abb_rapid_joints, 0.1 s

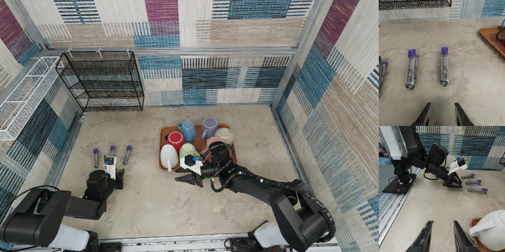R joints 29 80 35 16 -58 -27, 225 -17 168, 0 97 -25, 100 1 2, 30. L joints -7 85 8 49 0 1, 321 263 39, 87 -11 -48, -13 -99 -1, 33. Camera -123 -58 883, 64 -1 -77, -3 -100 -2
T_ROB_R: MoveAbsJ [28.9,80.4,35.3,16.4,-57.6,-27.0], vmax, fine, tool0;
T_ROB_R: g_MoveTo 29.7;
T_ROB_L: MoveAbsJ [-7.4,85.4,8.1,48.8,-0.3,0.7], vmax, fine, tool0;
T_ROB_L: g_MoveTo 33.1;

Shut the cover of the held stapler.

T_ROB_R: g_MoveTo 29.4;
T_ROB_L: MoveAbsJ [-7.4,77.5,9.6,45.7,0.8,0.7], vmax, fine, tool0;
T_ROB_L: g_MoveTo 34.2;
